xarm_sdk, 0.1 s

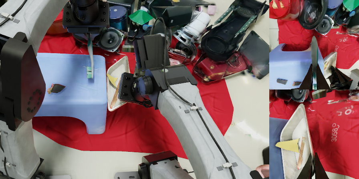R 222 -100 110, 42 16 -90, -9 -97 -22, 8. L 336 6 203, 14 -8 -99, -3 -100 8, 10. Camera -117 -3 711, 50 -15 -85, -8 -99 13
right.set_servo_cartesian([222.1, -100.4, 110.4, -166.4, -22.9, -10.9])
right.set_gripper_position(71)
left.set_servo_cartesian([336.4, 6.4, 203.2, 175.3, -8.2, -1.2])
left.set_gripper_position(89)

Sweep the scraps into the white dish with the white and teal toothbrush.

right.set_gripper_position(0)
left.set_servo_cartesian([335.8, 13.1, 203.4, 175.4, -8.7, -2.6])
left.set_gripper_position(0)
